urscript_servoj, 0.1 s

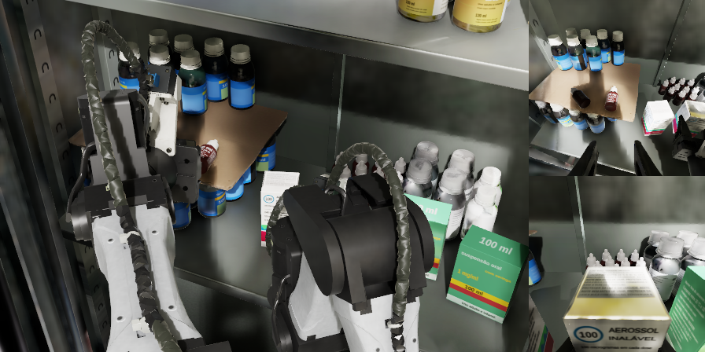R joints 40 125 45 75 42 2, 431 95 69, 100 -3 -6, -3 -100 3, 50. L joints 39 50 41 -15 25 11, 283 267 235, 91 20 -37, 21 -98 0, 35. Camera -271 -94 709, 72 32 -62, 40 -92 0
servoj([0.7046, 2.1850, 0.7827, 1.3156, 0.7335, 0.0285]) # right
rq_move(118) # right
servoj([0.6848, 0.8759, 0.7224, -0.2669, 0.4338, 0.1885]) # left
rq_move(160) # left

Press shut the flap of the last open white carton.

rq_move(139) # right
servoj([0.6802, 0.8751, 0.7197, -0.2647, 0.4324, 0.1833]) # left
